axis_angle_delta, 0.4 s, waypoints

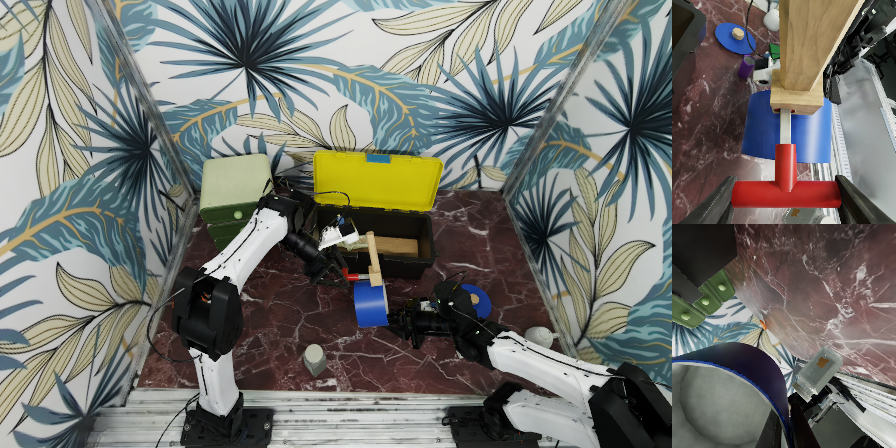R 204 -60 123, 24 85 -46, -68 -19 -70, 5. L 276 41 221, -34 -75 -56, -87 2 50, 67. Camera -102 68 904, 61 -2 -79, -1 -100 1

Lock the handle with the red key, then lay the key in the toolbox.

right position: -0.1 0.0 -0.1; rotation: -0.54 0.84 -0.02 0.4; gripper: 0.0
left position: 0.4 -0.4 -1.1; rotation: -0.93 -0.31 -0.20 10.0; gripper: 2.7
